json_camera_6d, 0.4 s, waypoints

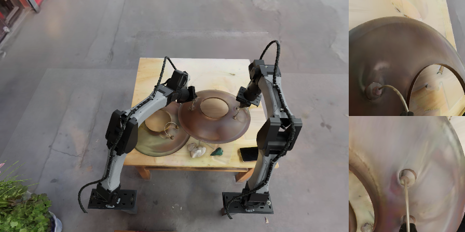R 322 -49 915, -10 45 89, 90 43 -12, 3. L 105 -100 969, 66 1 76, 75 -15 -65, 2. Camera 935, -2 -53 -85
{"right": {"position": [0.322, -0.049, 0.915], "rotation": [0.432, -0.782, 0.449, 0.896, 0.427, -0.118], "gripper": 0.003}, "left": {"position": [0.105, -0.100, 0.969], "rotation": [-0.104, -0.989, 0.103, 0.748, -0.146, -0.647], "gripper": 0.002}}

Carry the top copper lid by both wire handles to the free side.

{"right": {"position": [0.409, -0.075, 0.954], "rotation": [0.330, -0.859, 0.393, 0.937, 0.350, -0.022], "gripper": 0.000}, "left": {"position": [0.194, -0.113, 0.989], "rotation": [-0.233, -0.972, -0.006, 0.748, -0.175, -0.640], "gripper": 0.000}}
